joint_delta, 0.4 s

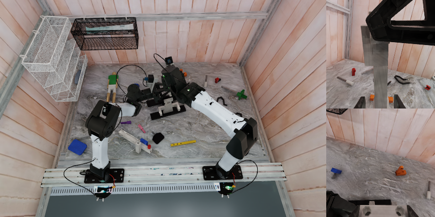R joints 42 95 93 -32 31 10, 410 -50 298, 86 10 -49, 19 -97 14, 50. L joints -26 118 63 69 51 -20, 399 -39 213, 20 -97 14, -97 -18 17, 31. Camera -148 -5 966, 49 0 -87, -2 -100 -1

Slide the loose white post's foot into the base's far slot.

R500500500500500500458 L497500503496495506499
